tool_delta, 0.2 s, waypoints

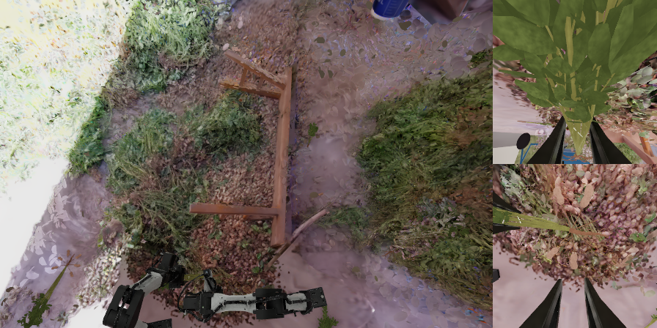R -154 1343 15, -3 97 26, 97 -3 24, 31. L -307 1442 80, 42 91 0, -3 2 100, 32. Camera 1520, 0 89 45, 100 0 0

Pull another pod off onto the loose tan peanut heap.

R501500542500500500495 L499500500500500500469
